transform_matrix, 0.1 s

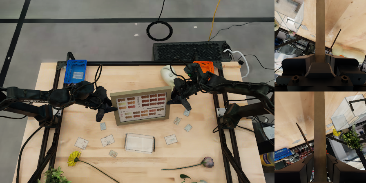R 74 -147 145, -31 82 -49, -92 -12 38, 20. L 39 113 151, -7 -87 -48, 92 13 -37, 19. Camera -275 -10 1047, 40 2 -91, 1 -100 -1
right matrix: -0.246 -0.918 -0.310 0.074 -0.565 -0.124 0.815 -0.147 -0.787 0.376 -0.489 0.145; gripper: 0.020
left matrix: -0.385 0.921 -0.066 0.039 0.470 0.134 -0.872 0.113 -0.794 -0.367 -0.484 0.151; gripper: 0.019

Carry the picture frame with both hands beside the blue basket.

right matrix: -0.250 -0.920 -0.302 0.085 -0.560 -0.117 0.820 -0.140 -0.790 0.374 -0.485 0.153; gripper: 0.000
left matrix: -0.380 0.922 -0.071 0.052 0.472 0.128 -0.872 0.119 -0.795 -0.365 -0.484 0.158; gripper: 0.000
